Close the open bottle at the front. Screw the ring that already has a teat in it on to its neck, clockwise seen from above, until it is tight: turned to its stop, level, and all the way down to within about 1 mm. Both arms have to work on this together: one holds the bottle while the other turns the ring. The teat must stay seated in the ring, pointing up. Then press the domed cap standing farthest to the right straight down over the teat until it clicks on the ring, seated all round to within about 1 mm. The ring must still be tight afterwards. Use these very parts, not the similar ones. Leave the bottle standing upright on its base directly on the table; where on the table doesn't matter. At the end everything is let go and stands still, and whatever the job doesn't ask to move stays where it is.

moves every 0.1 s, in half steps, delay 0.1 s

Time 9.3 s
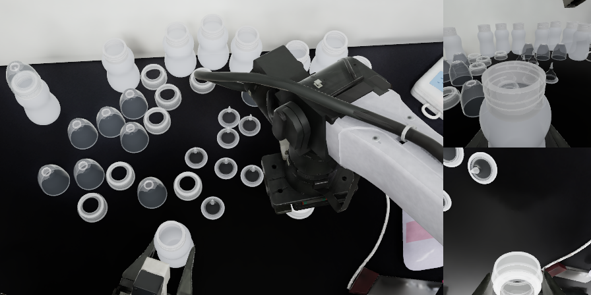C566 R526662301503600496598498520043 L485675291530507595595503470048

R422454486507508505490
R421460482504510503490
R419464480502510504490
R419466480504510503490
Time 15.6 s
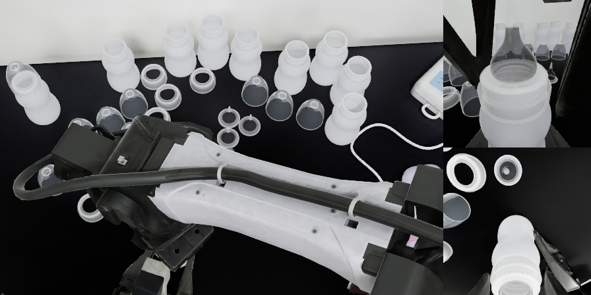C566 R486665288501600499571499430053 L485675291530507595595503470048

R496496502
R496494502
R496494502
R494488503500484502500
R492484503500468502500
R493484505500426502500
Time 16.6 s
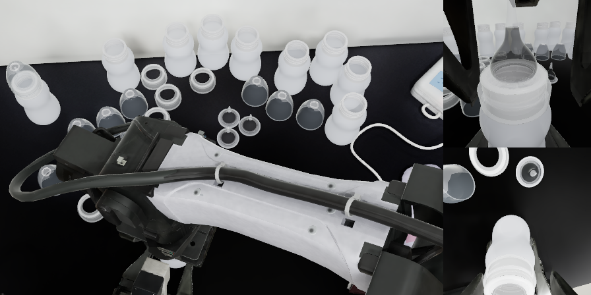C566 R487666288503600499598497483058 L485675291530507595595503470048

R489488507501422504500
R489486507501456504475
R491486507501474504475
R493488507502486504488
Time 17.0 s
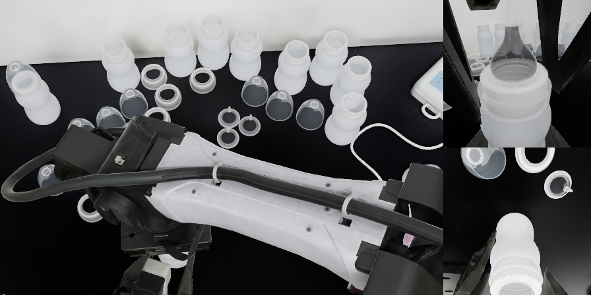C566 R487666288502600498599498512045 L485675291530507595595504470048

R495488507502490504492
R495488507502492504492
R495490507502492504491
R495494507502510504490
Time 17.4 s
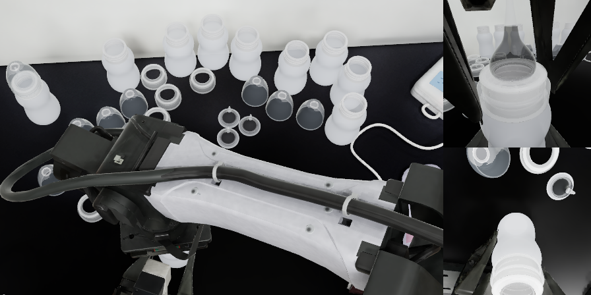C566 R487665288502600498599498516043 L485675291530506595595504469048

R495500507502528504490 L498504500
R497500504502556502490 L498504500
R498500502502580502490 L500504500
R499500504502594502490 L498504500
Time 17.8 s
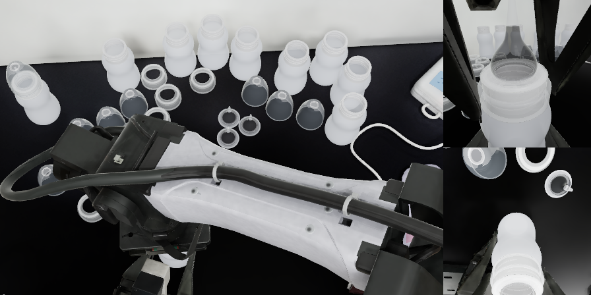C566 R487665288502600498600498506043 L485675291530506595595503470048

R501500504502602500490 L498504500
R501500504502606500490 L498504500
R501500506502608500490 L498504500
R501500506504592499490 L500504500
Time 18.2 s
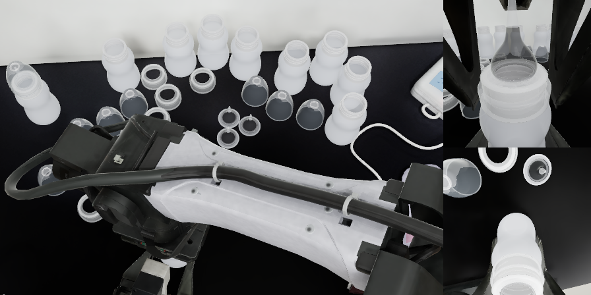C566 R486665288501600498593498464043 L485675291530506595595503469048

R502500504504574499490 L500504500
R503500506504554499490 L498504500
R500500500500500500490 L500504500
R500500500500500500490
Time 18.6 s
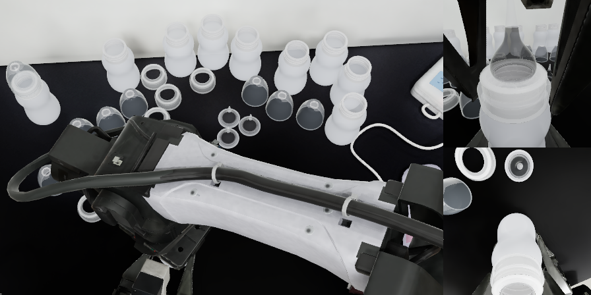C566 R485665287501600498583498444043 L485675291531506595595503469048

hold
hold
hold
R500500502502518500490
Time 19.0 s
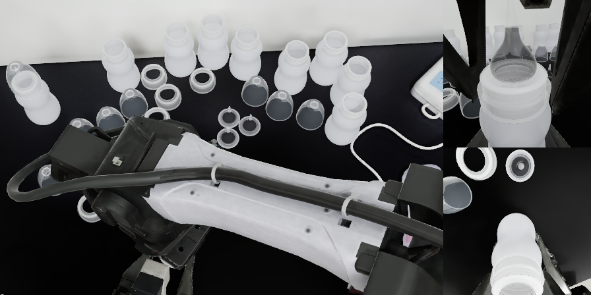C566 R485665287501600498584498445043 L485675291531506595595503469048

R500500502502530500490
R500500502502528500490
R500500502502526502490
R500500502502524500490
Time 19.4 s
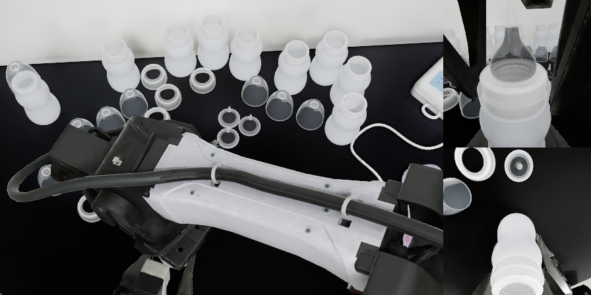C566 R485665287501600498583498444043 L485675291531506595595503469048

R502500502502524500490
R502500502502524500518
R500500502502524500518
R502500502502518500511
R502500500500510500500
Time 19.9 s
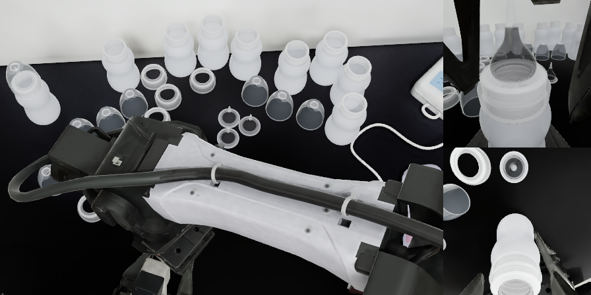C566 R485665288502600499577498436059 L485675291530507595595503470048

hold
hold
R499474496
R499446496
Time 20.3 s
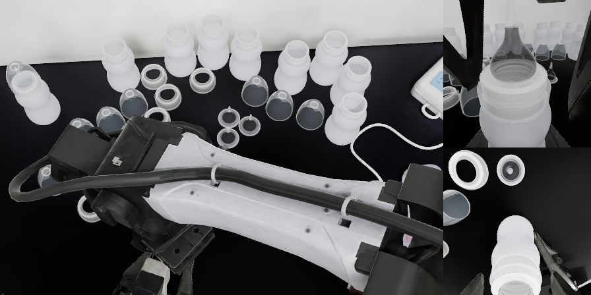C566 R486665288503600499575497434059 L485675291530507595595503470048

R499406506
R498382514503500508500
R517410534505504507500
R535444556507508505500
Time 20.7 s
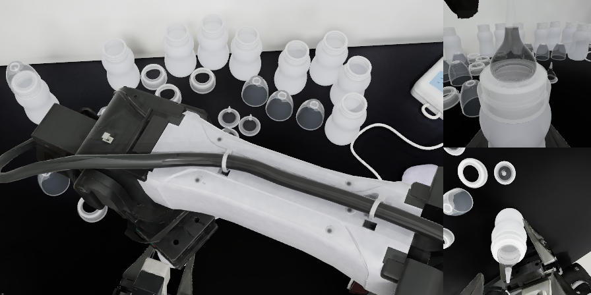C566 R487650288504600499574497433059 L485675291530507595595503470048

R555470567506510499500
R559482569507510495500
R559484569507510495500
R564486570509512495500
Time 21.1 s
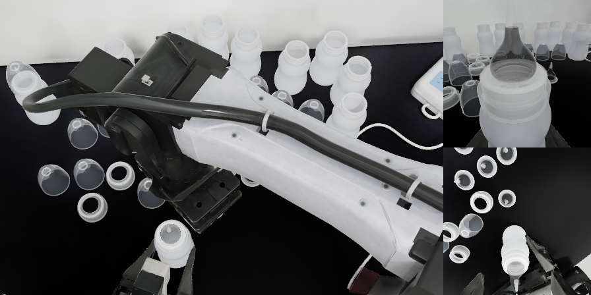C566 R495648298506600499567495426059 L485675291530507595595503470048

R545486549508506497500
R545490549509508495496
R551492552509512493500
R565494566511518489500
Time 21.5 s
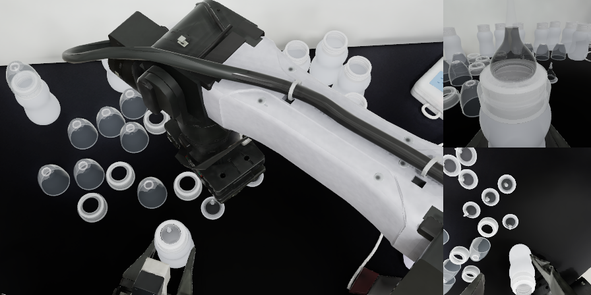C566 R503648307509600501558496419056 L485675291530507595595503470048

R549496548507510491500
R547498548507510489500
R552502556507514489500
R564506570506520485500
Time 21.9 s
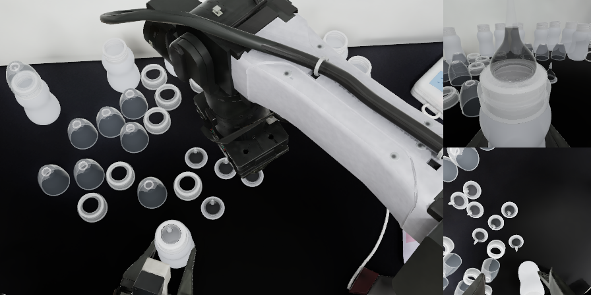C566 R511648315513599504549497413056 L485675291530507595595503470048

R547508552504512487500
R547510552504512487493
R552508556504516487493
R564510570506522485500
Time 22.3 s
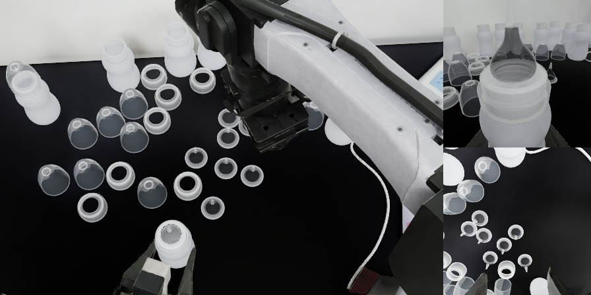C566 R519649323519598505539497408050 L485675291530507595595503470048

R545510553504514487500
R547510552504514487500
R552510560506518487500
R561514569506522487500
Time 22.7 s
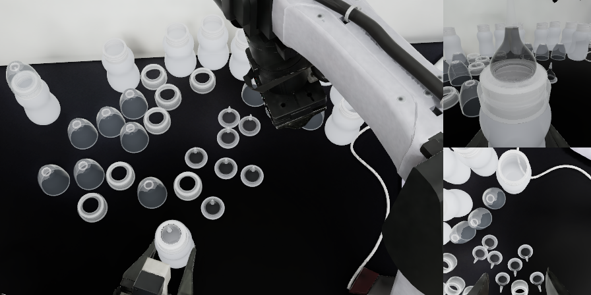C566 R526650330523597505530497405050 L485675291530507595595503470048

R549514552502516488500
R538520542503508490500
R529526537501504494500
R531532534501502494500
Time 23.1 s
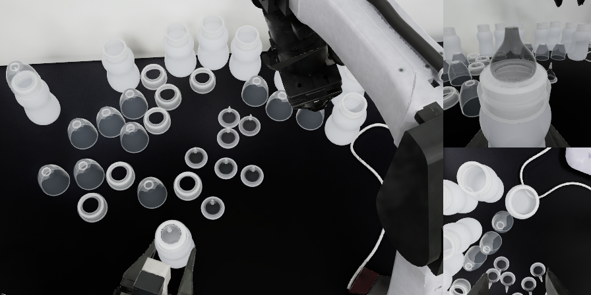C566 R533652337528596505521499402050 L485675291530507595595503470048

R530534526497502494500
R527532519495498493500
R524532511493496493500
R521534509493496493500
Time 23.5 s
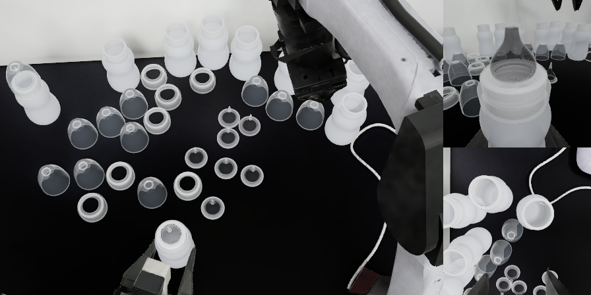C566 R535654341528596507518502402050 L485675291530507595595503470048

R521534507493496493500
R521536507491496493500
R521536505491494495500
R519536504491494495500
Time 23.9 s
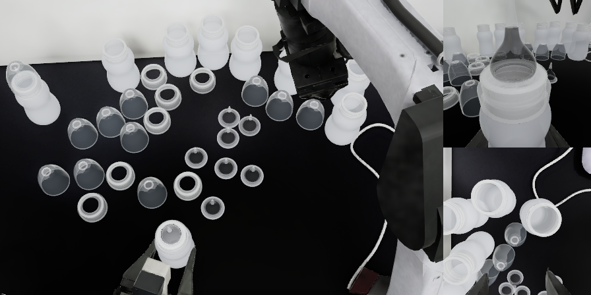C566 R536656343528596507517502402050 L485675291530507595595503470048

R516530500491494495500
R514524500491494495500
R514522500491496495500
R514522500491496495500
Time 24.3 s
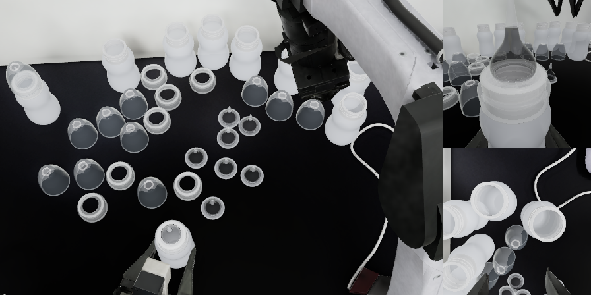C566 R537657343529596507518502402050 L485675291530507595595503470048

R512522498491496495500
R512520498493496495500
R510518499493496495500
R508510499496496497500
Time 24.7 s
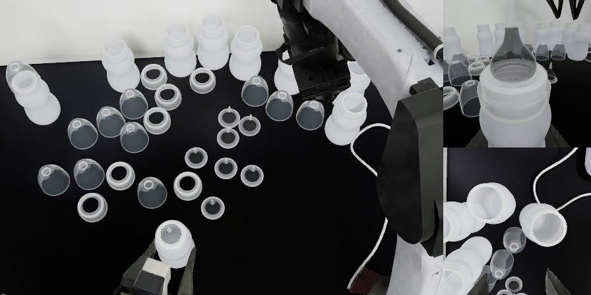C566 R538659343529595505518499402050 L485675291530507595595503470048

R504506499
hold
hold
hold
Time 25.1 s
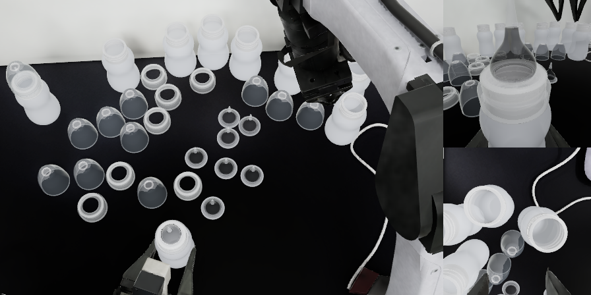C566 R539660343531595504520497402050 L485675291530507595595503470048

hold
R499500504503496496493
R497502508505492489493
R495502511504486483494
R495502511505484479500
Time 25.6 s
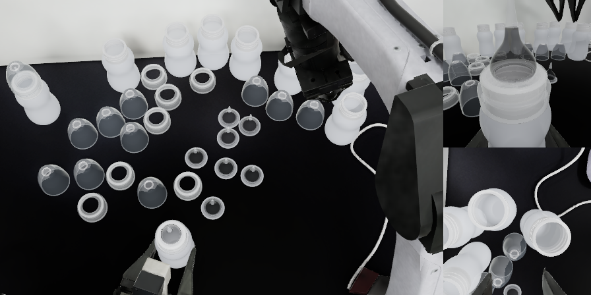C566 R540660344533594506521498402043 L485675291530507595595503470048

R489510507504486485500
R490516503501490492500
R494534499499494496500
R494548497
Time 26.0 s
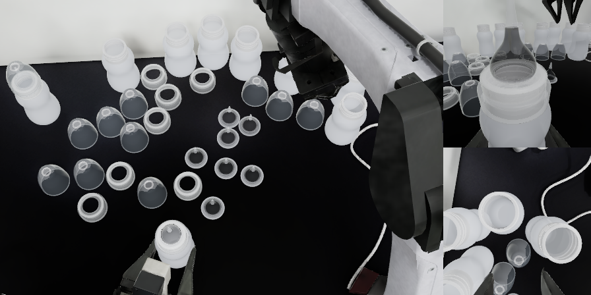C566 R540663346539592510526500403041 L485675291530507595595503470048

R493556495
R493550495
R493538495
R493530495
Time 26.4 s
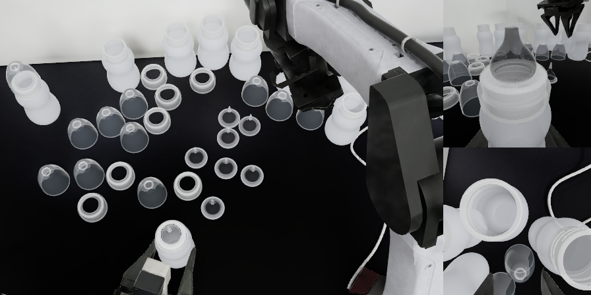C566 R540672346539592510527499404041 L485675291530507595595503470048

R492524497
R492522497
R492522497
R492516497
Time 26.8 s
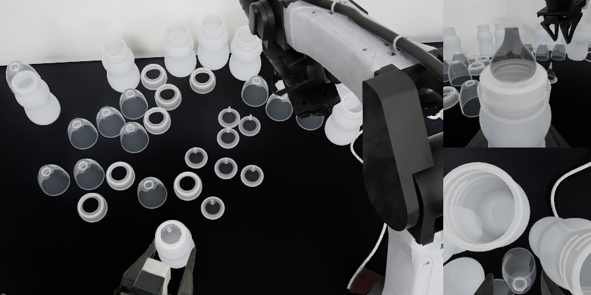C566 R540676346539592510527499404041 L485675291530507595595503470048

R491516495
R492516497
R492516497
R492512497
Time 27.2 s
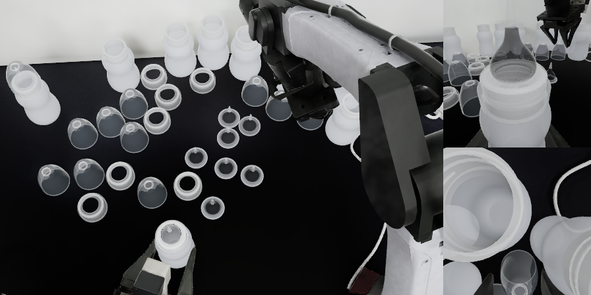C566 R540678345539592510527499404041 L485675291530507595595503470048

R492506497
R492502497
R492502497
R492502497
R492502499
R492500499
R492500499
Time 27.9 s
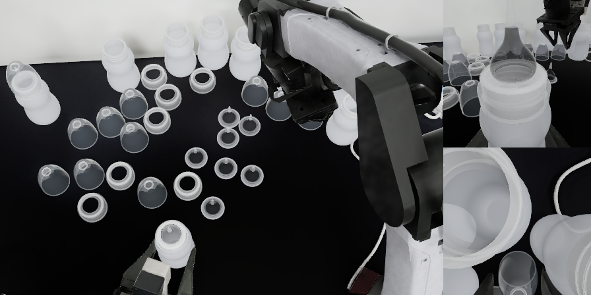C566 R540679345539592509527498404041 L485675291530507595595503470048

R496500501
hold
hold
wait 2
R498498500500500500481
